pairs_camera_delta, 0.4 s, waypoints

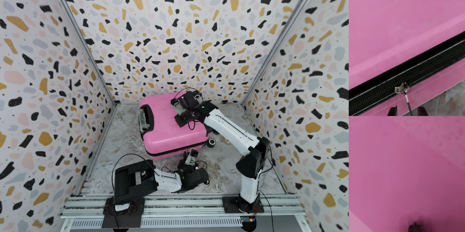R 23 20 726, -39 18 90, 75 -50 42, 0. L 74 226 740, 3 -54 84, 96 26 13, 18. Camera 802, 1 -64 -77

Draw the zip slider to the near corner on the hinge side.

R: position x=+3 y=+11 z=+6 rotation rx=-2.3 ry=+1.4 rz=-1.3 | L: position x=-3 y=+0 z=-1 rotation rx=-0.1 ry=+0.0 rz=-0.2 grip=-1
